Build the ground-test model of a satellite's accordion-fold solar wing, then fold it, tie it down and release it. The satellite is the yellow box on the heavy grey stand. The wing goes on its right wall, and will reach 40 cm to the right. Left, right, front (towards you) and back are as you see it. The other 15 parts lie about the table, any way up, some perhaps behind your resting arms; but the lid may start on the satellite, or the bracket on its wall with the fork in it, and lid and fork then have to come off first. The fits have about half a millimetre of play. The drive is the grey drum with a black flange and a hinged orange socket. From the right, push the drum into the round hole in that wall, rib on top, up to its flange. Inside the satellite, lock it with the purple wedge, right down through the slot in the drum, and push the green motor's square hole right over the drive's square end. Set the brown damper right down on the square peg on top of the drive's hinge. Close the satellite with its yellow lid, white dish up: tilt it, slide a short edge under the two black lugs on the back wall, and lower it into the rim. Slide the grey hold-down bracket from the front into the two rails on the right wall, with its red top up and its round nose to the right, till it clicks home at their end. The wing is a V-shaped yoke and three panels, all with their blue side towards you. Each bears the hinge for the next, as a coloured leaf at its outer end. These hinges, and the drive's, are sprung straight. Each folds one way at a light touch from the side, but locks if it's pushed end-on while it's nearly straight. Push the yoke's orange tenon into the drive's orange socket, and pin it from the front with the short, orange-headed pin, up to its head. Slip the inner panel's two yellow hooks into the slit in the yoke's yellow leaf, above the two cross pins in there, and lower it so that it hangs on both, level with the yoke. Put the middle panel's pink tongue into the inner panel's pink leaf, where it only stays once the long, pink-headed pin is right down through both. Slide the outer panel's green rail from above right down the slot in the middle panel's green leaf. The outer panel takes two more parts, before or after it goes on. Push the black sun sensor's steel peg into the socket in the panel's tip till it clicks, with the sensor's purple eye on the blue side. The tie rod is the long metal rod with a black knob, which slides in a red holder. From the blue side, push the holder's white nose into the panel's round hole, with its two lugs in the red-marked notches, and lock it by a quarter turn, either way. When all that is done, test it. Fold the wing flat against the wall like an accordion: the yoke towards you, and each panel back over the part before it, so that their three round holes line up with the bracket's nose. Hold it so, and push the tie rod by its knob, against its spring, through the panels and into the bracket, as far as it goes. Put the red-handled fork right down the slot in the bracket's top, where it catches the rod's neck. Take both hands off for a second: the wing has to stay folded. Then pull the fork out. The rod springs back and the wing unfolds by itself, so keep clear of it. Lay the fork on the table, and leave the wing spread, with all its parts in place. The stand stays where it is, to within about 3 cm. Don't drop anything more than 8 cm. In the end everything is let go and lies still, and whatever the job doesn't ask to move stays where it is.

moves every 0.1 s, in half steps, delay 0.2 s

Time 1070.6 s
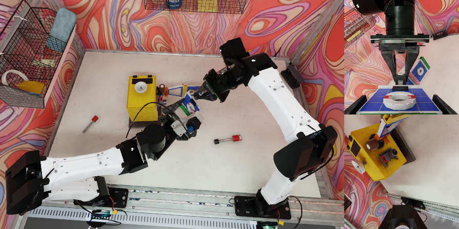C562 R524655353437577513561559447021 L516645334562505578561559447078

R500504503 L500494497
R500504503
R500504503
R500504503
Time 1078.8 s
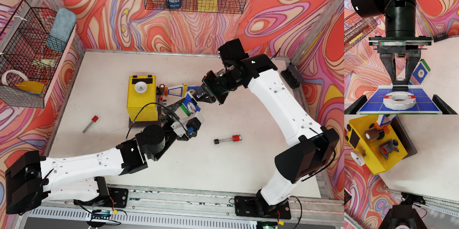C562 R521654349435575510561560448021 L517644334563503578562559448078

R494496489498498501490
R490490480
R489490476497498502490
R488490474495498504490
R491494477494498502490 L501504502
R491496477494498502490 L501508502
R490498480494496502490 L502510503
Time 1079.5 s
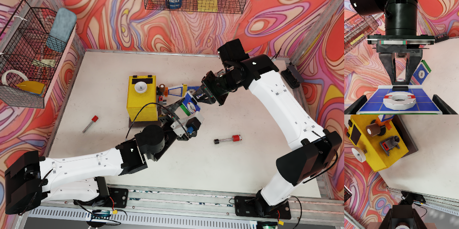C562 R521652348435575510561560448021 L516643334562502578563558448078

R490498480494496502490 L501510502
R490498480495496504490 L502510503
R490498480495496504490 L501510502
R494500485 L501510502
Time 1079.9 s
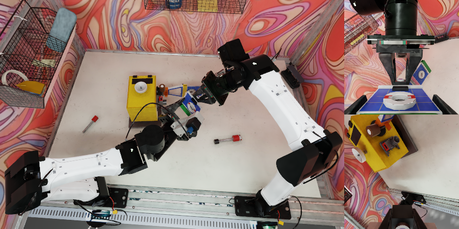C562 R521652347435575511561560448021 L516643334563502578563558448078

R496502491496498501490 L502510503
R498504497497500500490 L502510503
R501506502499502498490 L502510503
R504508505 L501510502
R505508506500502497490 L501510502
R505508506 L501510502
R505508506 L501508502
R505508506 L501508502
R505508506 L501508502
R505508506 L501508502
R504508505 L501508502
R504506505 L501508502
R501506504 L501506502
R501504504 L501504502
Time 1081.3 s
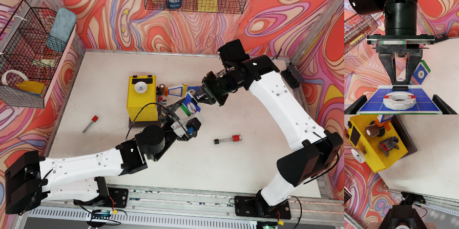C562 R521652347435576511561560448021 L517643333563503578562559448078

R501504504 L501504502
R502502506
R501502504
R501500504
R498500504
R499500506
R498500504
R499500506
R498500504
R494496492498498504490
R487492482496494505490
R485490476495494506490
R484488475495492506490
R485488476495492506490
R485488476495494506490
R485488476495494506490
R485488476495494506490
R489490481496494505490
R492492486498496504490
R494494492500498503490
R498496497
R501498502500500500490
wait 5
R501498502500500500515
R500500500500500500515
R500500500500500500513
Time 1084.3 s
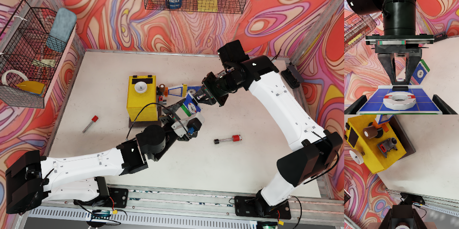C562 R521653347436576511561559447021 L517644333563503578562559448078

hold
L500494500
L500494500
L500494500
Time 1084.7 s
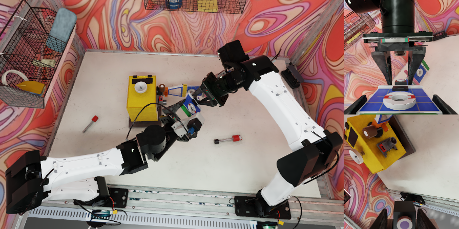C562 R521653347436576511561559447034 L517645333563504578561559447078

L500494500
L500494500
L500494500
L500494500
L500496500
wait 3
R506492501
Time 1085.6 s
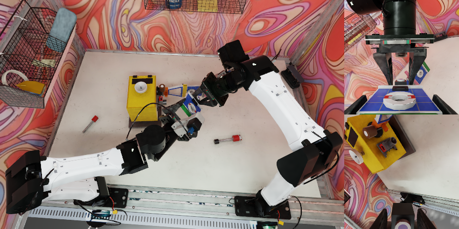C562 R521653347436576511561559447034 L517644334563503578562559447078

R513486501
R522476499
R526470495
R537462493
R543460488
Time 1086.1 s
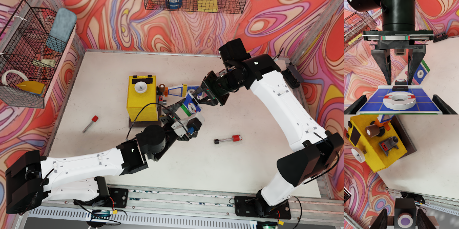C562 R522650347436576511561559448034 L517644334563503578562559448078

R533474488
R521494487493498498500
R508508491493498498500
R505510494493498498500
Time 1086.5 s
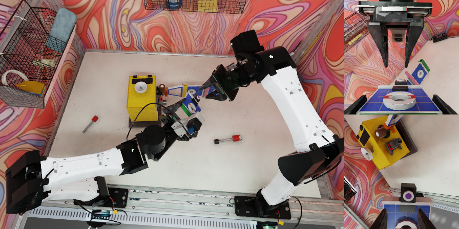C562 R527643347436575513561561449034 L517644334563503578562559448078

R503508498
R503508500
R503508500
R502508503
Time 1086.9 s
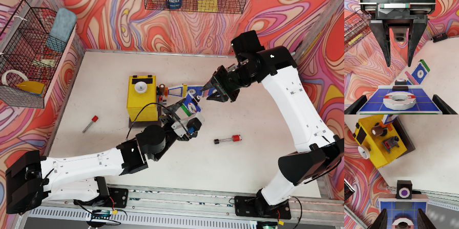C562 R528643346436576512561560448034 L517644334563503578562559448078

R502508503
R502508503
R502508503
R502508503
R502508503
R502508503
R501508504
R501510504
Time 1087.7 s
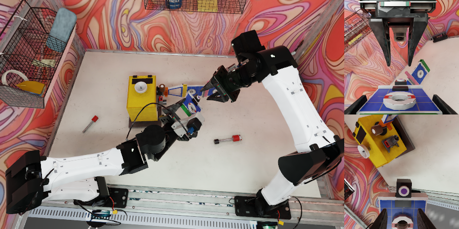C562 R528643345436576511562560449034 L517644334563503578562559448078

R501510504
R502510506497502500519 L493494518490498503490
R503510508497502500519 L489488536480496507490
R503510508497502500511 L479478545470492507490
R503510508 L475466543465494506490
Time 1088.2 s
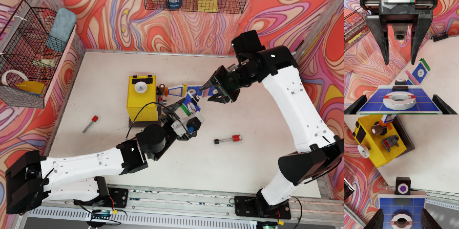C562 R528643345436576511562559449048 L516645335562505579562559448078

R502522506502494493500 L463484534458494506490
R502534503506486488500 L451504528450492510490
R507550502513476481500 L441526521446488510490
R511566504517470473500 L435534513442486508490
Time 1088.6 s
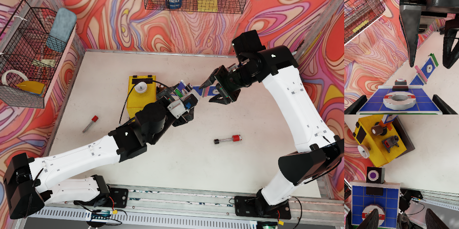C562 R528643345436576512562560450054 L511639345555517581565552445078

R515576504521466467500 L429538505442484506490
R515576504522462466500 L427538499442482503490
R517574503524458465500 L426536490443480500490
R520572503524458465500 L427534485443480500490
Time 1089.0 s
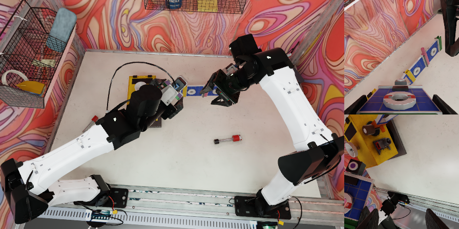C562 R530649345443581510574556463054 L501642350546539580570539440078

R521572502524456465500 L425534476444478499490
R523572501523456463500 L423540470444476499490
R523566501521454465500 L424552461443474497490
R524562499519454466500 L422558455445472496490
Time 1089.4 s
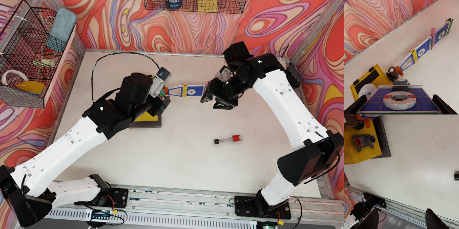C562 R533658345453588508587547485054 L489645351537556574578524442078

R526560498518452467500 L429556451449472495490
R526562495515452467500 L435550449454474494490
R525560494514452465500 L445538449460478492490
R526558491512450466500 L452532448465480493490
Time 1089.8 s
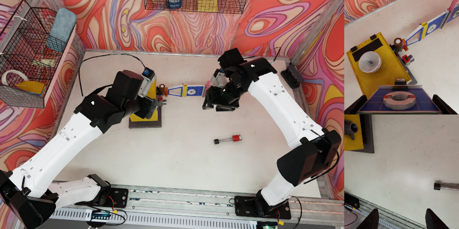C562 R536665344465593507593535509054 L477654348527573563587510451078

R527558490512450466500 L468522457475486496490
R530558490509450466500 L483516463482494499490
R530554490508450467500 L490512473487498499490
R530550490508450467500 L492508476490498500490
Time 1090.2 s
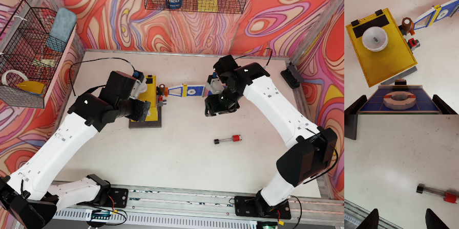C562 R540672343477597506592521532054 L471657344524579556591502459078

R532550489506448468500 L492506479493498500490
R532550486503448468500 L492506479493498500490
R532546486503448468500 L492506479493500500490
R532544486502448469500 L493504480494500502490
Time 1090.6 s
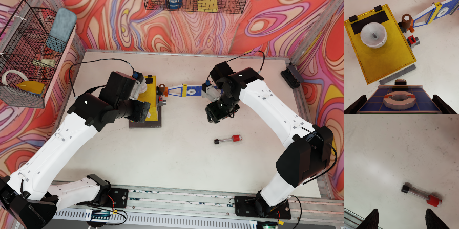C562 R543678341488599504584508554054 L471658344524580555592500460078

R533542483501448467500 L493504480494500502490
R534540485499448468500 L491504482494500502490
R534538482498448467500 L493504480494500502490
R535538484496448468500 L493504480494500502490
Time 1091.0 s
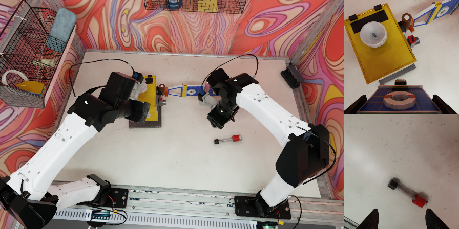C562 R547683339499600504568498573054 L471658344524580555592500460078

R536536481495448466500 L493504480494500502490
R537534480493448468500 L493504480494500502490
R537534480492448466500 L493504480493500500490
R539532482491448467500 L494504482494500502490
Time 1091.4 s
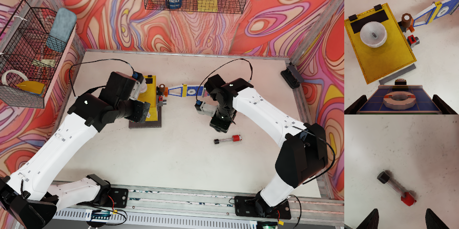C562 R550688338510599505548491587054 L471658343524581554592500460078

R539528482491448467500 L494502485
R539528482489450468500 L495502486
R539526479488450467500 L496502488
R539524479485450466500 L496500488
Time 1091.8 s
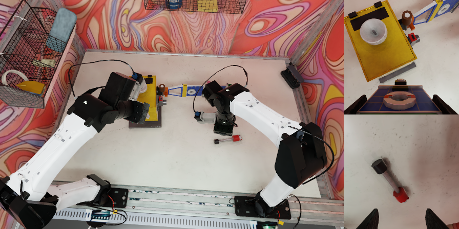C562 R554692336521598505524489597054 L471658343523581554592500460078

R539524479486450468500 L496500488
R540524480486454468500 L496500488
R533520483489466476500 L496500488
R527516490493478480500 L496500488
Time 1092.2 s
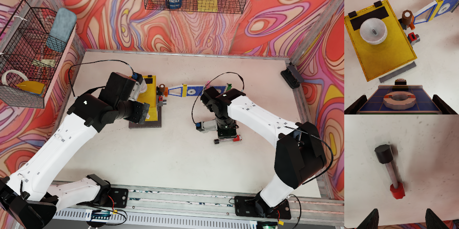C562 R558695334532595506500493600054 L471658343523581553592500460078

R524516492495486486500 L497500490
R524520489495490486500 L500498493
R526522488493492488500 L500498497
R523522488494494489500
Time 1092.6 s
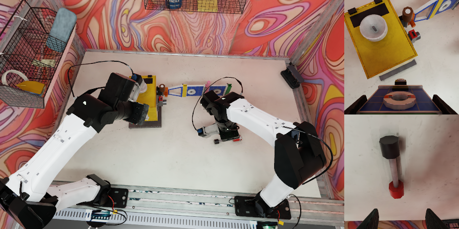C562 R560697334536593508489496599054 L470659342522582552592500460078

R524522489494496489500
R526520488494496489500
R524516489494498489500
R522512486494498489500
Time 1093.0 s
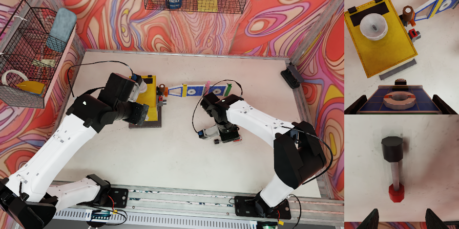C562 R561699334536593509485496599054 L470659341522582552592500460078

R519510486494500489500
R521510485494500489500
R521510485494500489500
R521510485494500489500
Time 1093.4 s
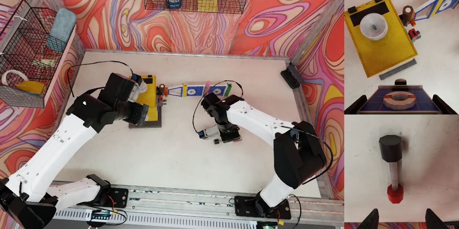C562 R562700334536593510485496599054 L470659341522582552592500460078

R521510485494500489500
R520510483494500489500
R520510483494500489500
R520510483493500490500
R518508484493500490500
R518508484493500490500
R518508484493500490500
R518508484494500489500
R518508484494500489500
R518508484493500490500
R517508485494500492500
R517508485494500492500
R517508485494500492500
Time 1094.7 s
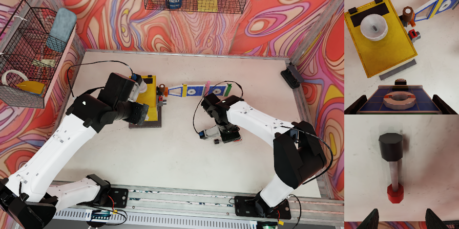C562 R562700334537592510484496599054 L470658341522582552592500460078

R515508487494502492500
R515506487494502492500
R513506488495502494500
R513506488495502494500
R513506488495502494500
R512504489495502494500
R512504489495502494500
R512504489495502494500
R512504489495502494500
R512504489495502494500
R510504490496502495500
R508504491
